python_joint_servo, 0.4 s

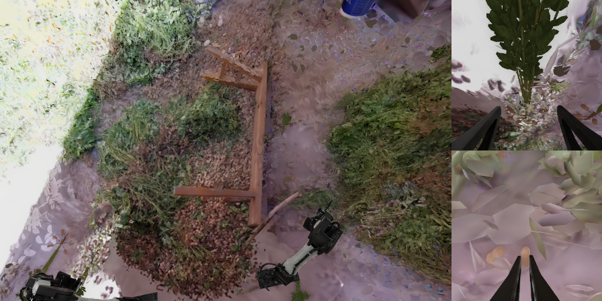R joints -55 131 56 -2 -3 -13, 221 -661 -4, 18 -17 -97, -66 -75 1, 13. L joints 67 131 80 -41 8 -86, 175 706 59, 12 -8 -99, 46 89 -2, 85. Camera 70 -101 1520, 44 -8 -89, -18 -98 0
right.servo_j([-0.963, 2.286, 0.985, -0.029, -0.049, -0.230])
right.gripper.move(0.013)
left.servo_j([1.166, 2.284, 1.400, -0.713, 0.145, -1.503])
left.gripper.move(0.085)

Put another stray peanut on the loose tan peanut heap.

right.servo_j([-0.957, 2.236, 0.979, -0.065, -0.049, -0.224])
right.gripper.move(0.010)
